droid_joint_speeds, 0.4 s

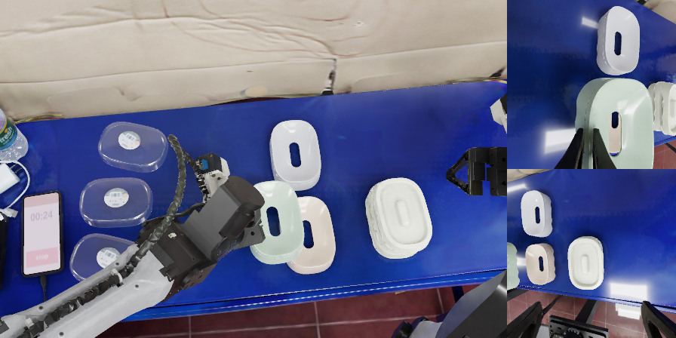R joints -43 85 82 -83 -26 -38, 242 -371 210, 34 28 -90, -1 -95 -30, 93. L joints -52 83 51 -22 -8 -57, 246 -23 114, 47 -37 -80, 3 -90 43, 11. Camera -27 -8 932, 40 -4 -92, -10 -100 0

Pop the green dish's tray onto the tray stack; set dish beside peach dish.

[0.00, 0.00, 0.00, 0.00, 0.00, 0.00, 0.00, 0.22, -0.15, -0.38, 0.24, 0.14, 0.17, 1.00]
